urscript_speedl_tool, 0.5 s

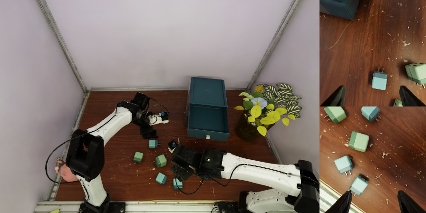R 94 749 281, -21 90 39, 78 -9 62, 67. L -26 758 463, 51 86 10, 14 3 -99, 78. Camera 893, 0 78 63, 100 0 0

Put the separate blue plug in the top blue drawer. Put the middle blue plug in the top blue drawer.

speedl(in_tool([-0.001, -0.061, 0.045, 0.20, -0.02, -0.29]), a=5) # right
rq_move(80) # right
speedl(in_tool([-0.085, 0.025, 0.049, -0.17, -0.20, 0.12]), a=5) # left
rq_move(52) # left
